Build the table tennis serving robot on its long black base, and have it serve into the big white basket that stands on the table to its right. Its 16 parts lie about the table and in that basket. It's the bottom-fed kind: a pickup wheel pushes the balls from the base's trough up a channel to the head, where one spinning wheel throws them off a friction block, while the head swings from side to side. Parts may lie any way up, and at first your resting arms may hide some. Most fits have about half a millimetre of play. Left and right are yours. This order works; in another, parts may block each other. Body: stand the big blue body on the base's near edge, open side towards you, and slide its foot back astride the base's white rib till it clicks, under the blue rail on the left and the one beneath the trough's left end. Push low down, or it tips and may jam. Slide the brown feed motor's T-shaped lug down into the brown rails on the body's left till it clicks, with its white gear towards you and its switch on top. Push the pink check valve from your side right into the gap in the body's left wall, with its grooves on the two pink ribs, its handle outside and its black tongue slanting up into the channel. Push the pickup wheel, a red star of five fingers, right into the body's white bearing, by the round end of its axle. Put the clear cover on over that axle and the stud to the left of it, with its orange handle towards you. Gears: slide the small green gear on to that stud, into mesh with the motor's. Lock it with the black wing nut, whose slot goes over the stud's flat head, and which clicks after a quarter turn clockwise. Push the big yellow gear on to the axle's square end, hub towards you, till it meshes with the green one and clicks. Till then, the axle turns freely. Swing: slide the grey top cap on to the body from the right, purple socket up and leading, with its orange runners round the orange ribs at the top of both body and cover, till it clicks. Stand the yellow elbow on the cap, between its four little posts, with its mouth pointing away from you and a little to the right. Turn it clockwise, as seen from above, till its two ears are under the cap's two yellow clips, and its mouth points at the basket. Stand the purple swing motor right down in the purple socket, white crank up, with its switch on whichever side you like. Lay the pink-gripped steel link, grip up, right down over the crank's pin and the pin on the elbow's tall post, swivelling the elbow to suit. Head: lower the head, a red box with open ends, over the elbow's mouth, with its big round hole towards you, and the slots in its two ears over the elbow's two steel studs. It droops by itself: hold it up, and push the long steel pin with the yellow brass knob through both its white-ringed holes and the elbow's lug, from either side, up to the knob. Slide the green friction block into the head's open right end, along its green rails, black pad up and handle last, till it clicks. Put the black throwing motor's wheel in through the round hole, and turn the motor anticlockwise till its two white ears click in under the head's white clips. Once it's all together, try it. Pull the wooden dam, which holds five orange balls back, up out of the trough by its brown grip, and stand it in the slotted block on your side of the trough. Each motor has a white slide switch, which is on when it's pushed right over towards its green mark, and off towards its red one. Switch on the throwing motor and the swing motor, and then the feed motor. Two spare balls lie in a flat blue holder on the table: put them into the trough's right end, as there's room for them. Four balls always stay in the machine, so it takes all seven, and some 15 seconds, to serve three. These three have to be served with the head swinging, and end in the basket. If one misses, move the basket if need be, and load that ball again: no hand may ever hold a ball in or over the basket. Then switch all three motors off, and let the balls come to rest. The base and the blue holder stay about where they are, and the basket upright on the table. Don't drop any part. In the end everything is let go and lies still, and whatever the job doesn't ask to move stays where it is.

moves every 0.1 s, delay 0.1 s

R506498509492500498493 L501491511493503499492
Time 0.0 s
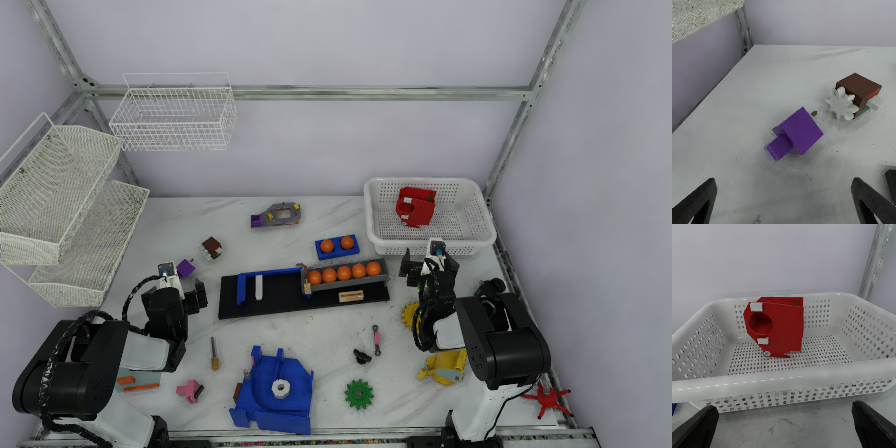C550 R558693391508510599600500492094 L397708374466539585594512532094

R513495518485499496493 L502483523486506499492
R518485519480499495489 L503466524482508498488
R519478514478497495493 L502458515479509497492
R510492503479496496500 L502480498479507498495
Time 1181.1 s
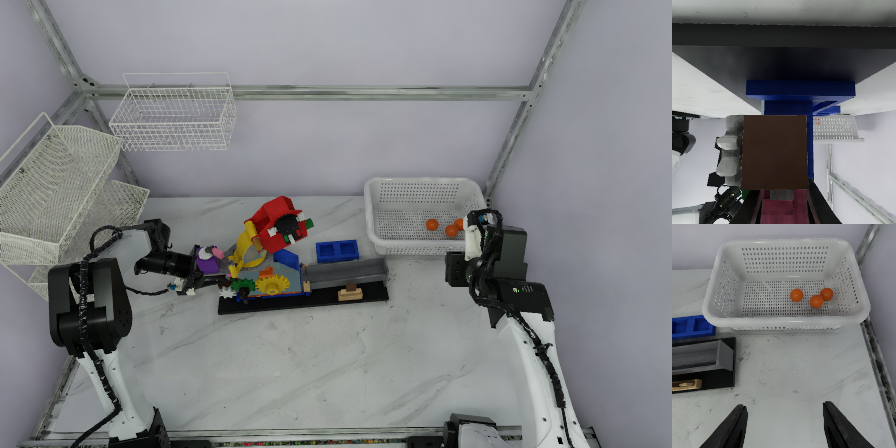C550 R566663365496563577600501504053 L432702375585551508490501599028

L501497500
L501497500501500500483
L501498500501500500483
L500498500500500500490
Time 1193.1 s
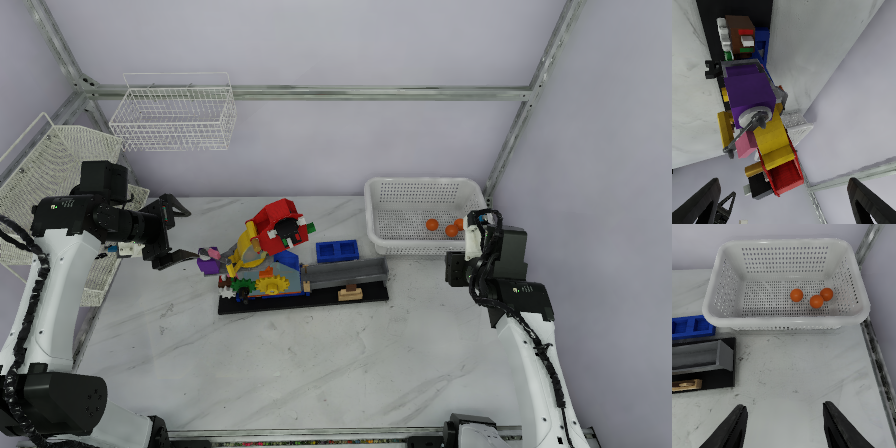C550 R566663365496563577600501504053 L425650368546575547473461588089

L499436500529501514500
L500435499529501514500
L500434497529500513500
L501449500524501514500
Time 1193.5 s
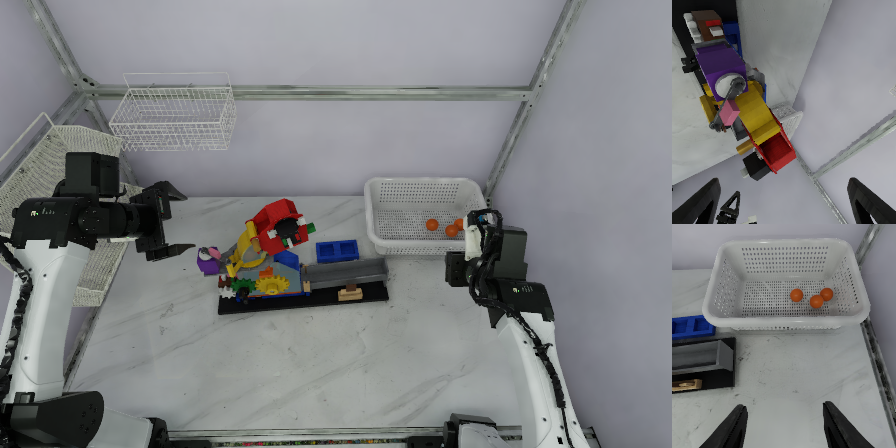C550 R566663365496563577600501504053 L428636366541569559482442580089

L501463504518501515500
L499488510509501514500
L498506513501500513500
L496523515495499512500
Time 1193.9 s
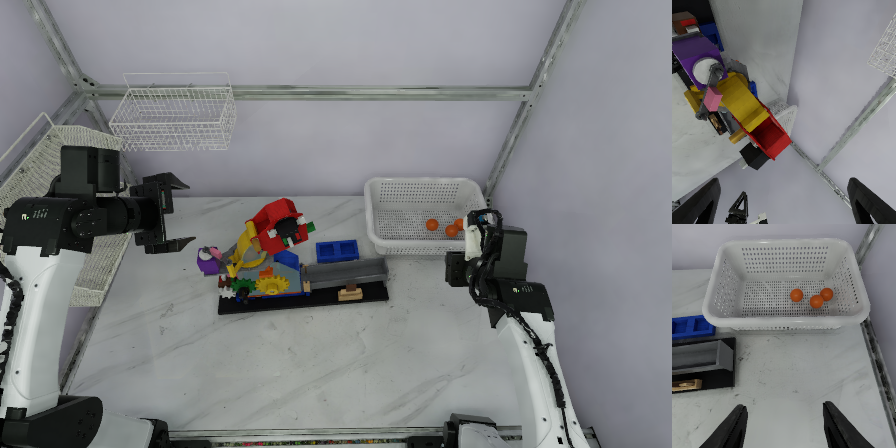C550 R566663365496563577600501504053 L430632366539568562490436576089

L497528513492500511500
L498528509492501511500
L498529506491501511500
L499532502489501511500
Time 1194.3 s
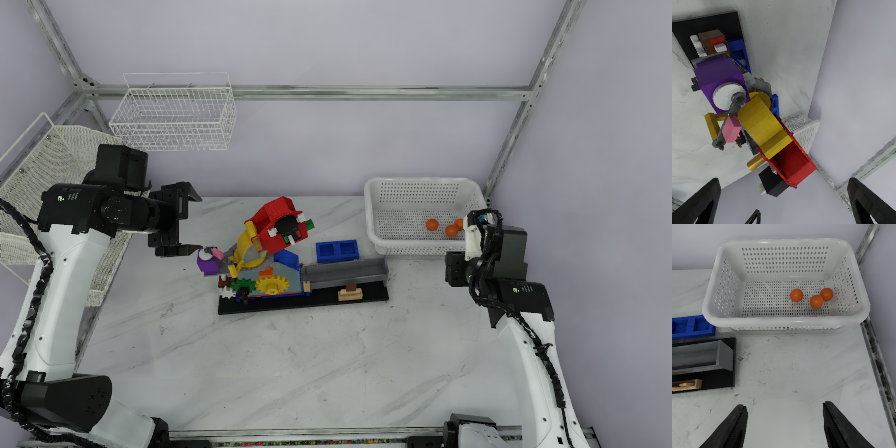C550 R566663365496563577600501504053 L431646369535581548496450587089

L499534500487500511500
L498533496487500512500
L497529494488500511500
L496522493490499511500
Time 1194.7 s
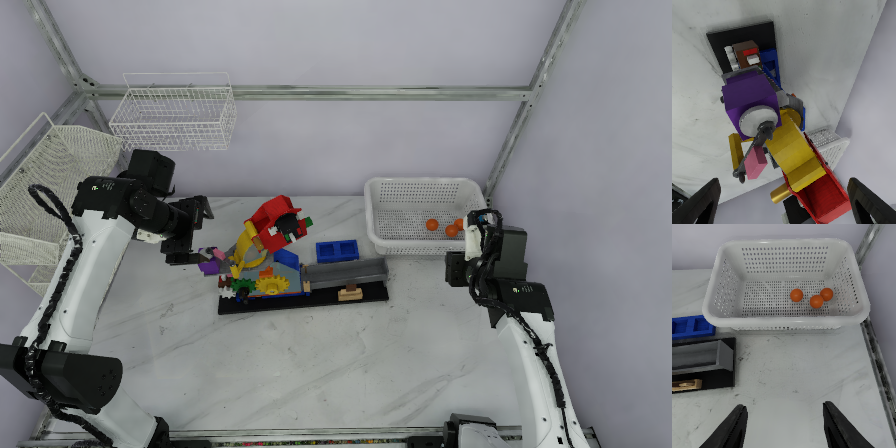C550 R566663365496563577600501504053 L433658368530590531501467594089

L495512496495499509500
L495509496497499508500
L495507497498499508500
L495508497497498508500
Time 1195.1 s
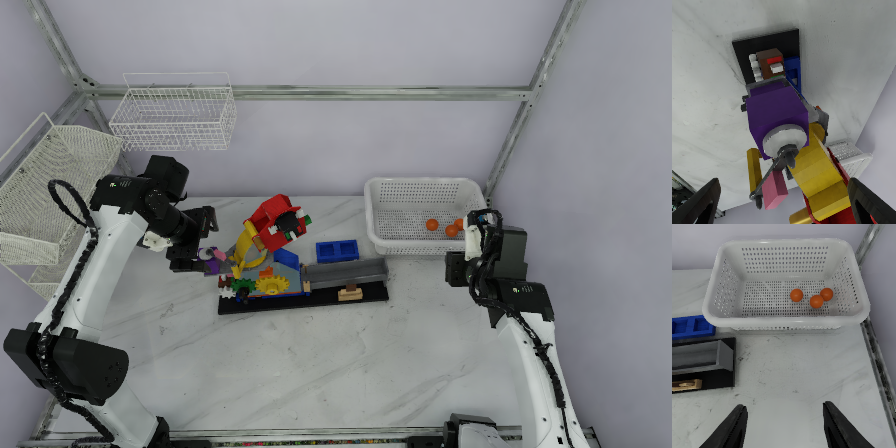C550 R566663365496563577600501504053 L433663366527593524503475597089

L496507498497499508500
L495507498497498507500
L495506498498498507500
L495505498499499507500
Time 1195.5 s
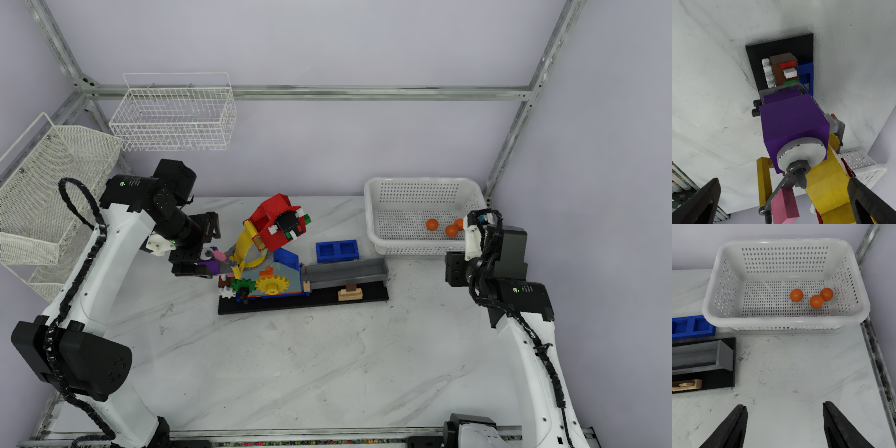C550 R566663365496563577600501504053 L433667364524595517503482598089

L495505498499499507500
L495503500500499507500
L495501501501499506500
L495499502502499506500
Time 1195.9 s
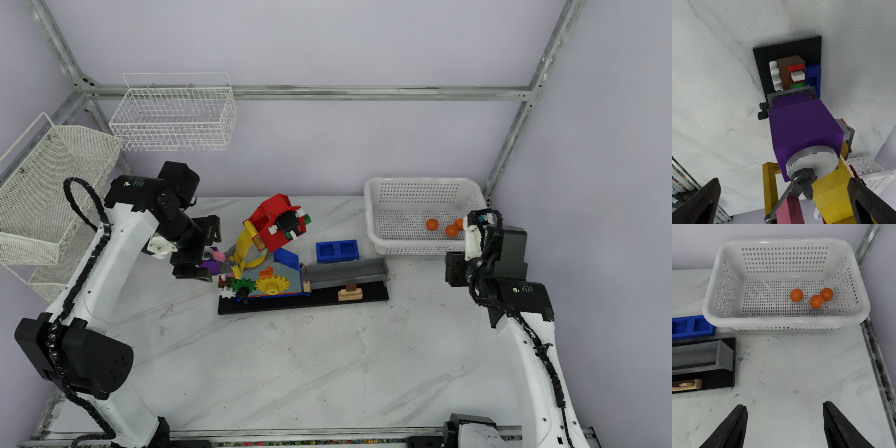C550 R566663365496563577600501504053 L433669363523596514504485599089

L495498502502499506500
L495498502502499505500
L495498502503499505500
L495496503503499505500
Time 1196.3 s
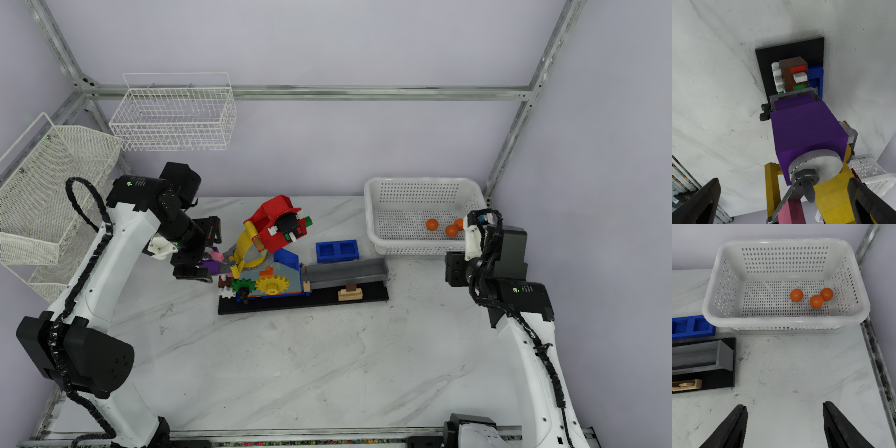C550 R566663365496563577600501504053 L433669363523597513504486599089

L495496503503499505500
L495496503504499505500
L495496503504499505500
L495496503504499505500
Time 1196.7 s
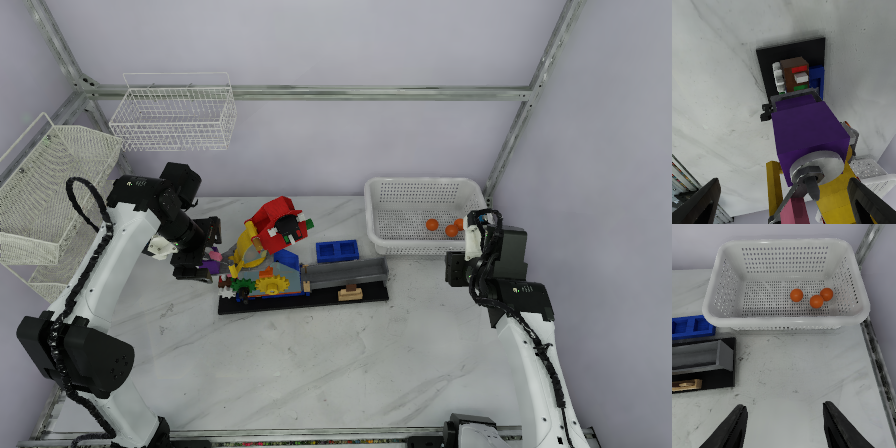C550 R566663365496563577600501504053 L433669362522597513504486599089

L495496503504499505500
L495496503504499505500
L495496503504499505500
L496495503504499504500
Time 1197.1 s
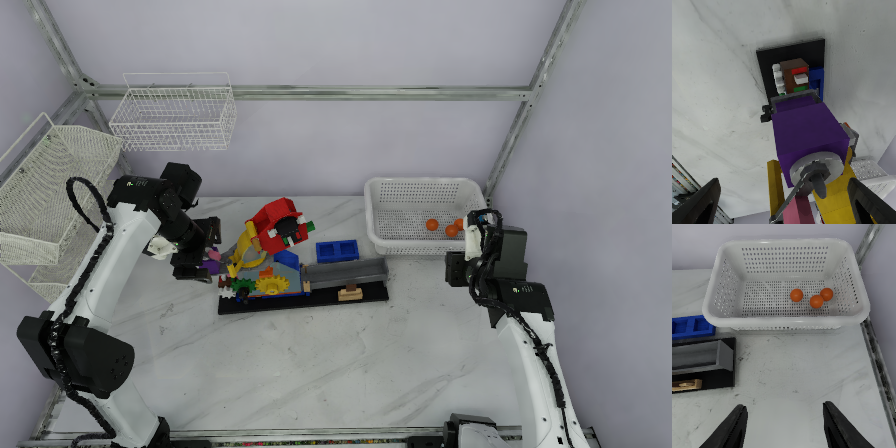C550 R566663365496563577600501504053 L433669363521597513504486599089

L497495503503499503500
L498495502503499501500
L499495502
L499495501
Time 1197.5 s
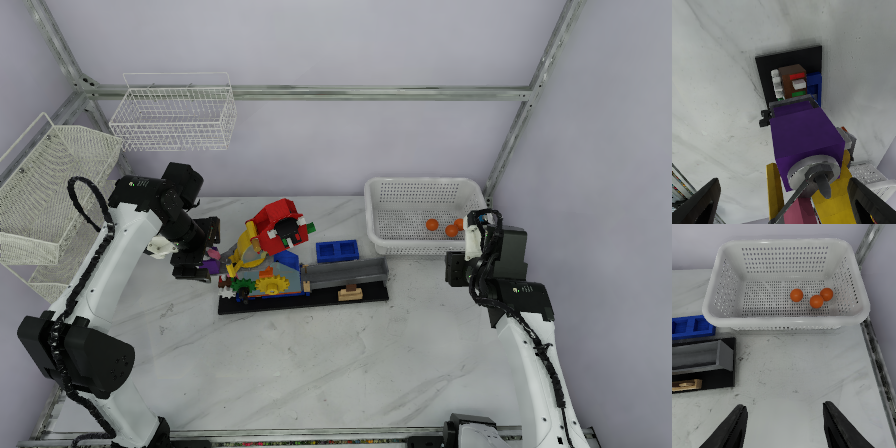C550 R566663365496563577600501504053 L432669363518597514504485599089

L499495501
L499495501
L499495501
L499495501
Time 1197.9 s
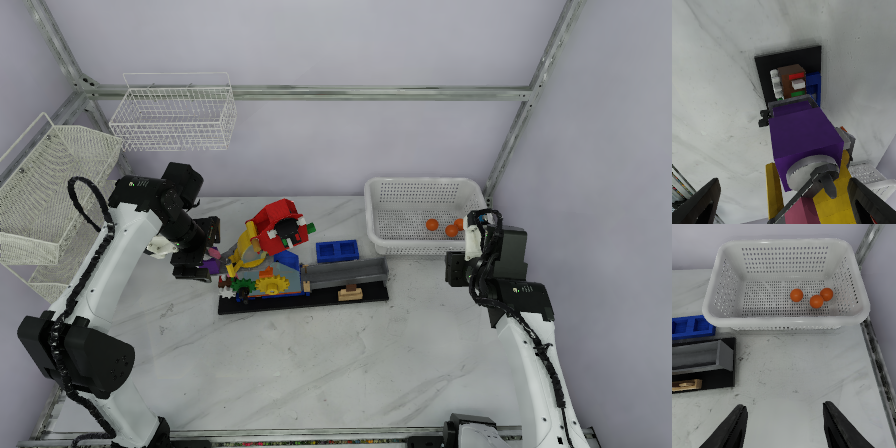C550 R566663365496563577600501504053 L432669363518597514504485599089

L499495501
L499495501
L499495500
L500495500
